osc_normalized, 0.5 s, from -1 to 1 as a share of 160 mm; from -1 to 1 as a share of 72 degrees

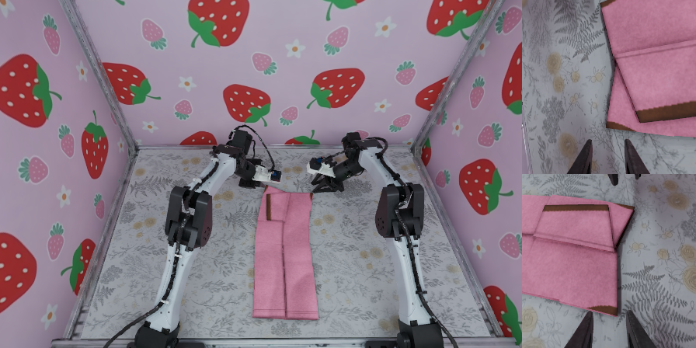R 510 -133 58, -1 70 -71, 100 0 -1, 30. L 532 50 61, 21 -53 -82, -89 25 -39, 30. Camera -127 62 909, 63 0 -77, -1 -100 0

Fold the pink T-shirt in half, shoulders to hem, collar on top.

[0.011, 0.019, -0.068, -0.040, -0.008, -0.002, 0.37, 0.023, -0.034, -0.068, -0.012, 0.010, -0.019, 0.50]
